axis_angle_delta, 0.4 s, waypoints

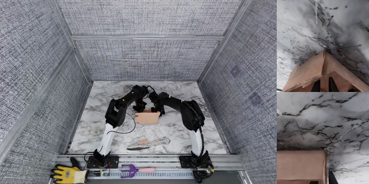R 324 -78 15, -7 2 -100, 2 -100 -2, 15. L 344 52 45, -18 -10 -98, 73 -68 -6, 12. Camera -124 72 881, 64 0 -77, 0 -100 0

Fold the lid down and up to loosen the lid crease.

right position: -0.1 0.2 -0.1; rotation: 0.89 0.20 0.40 0.9; gripper: 1.6
left position: -1.1 1.1 3.1; rotation: -0.09 -0.26 -0.96 23.3; gripper: 2.0
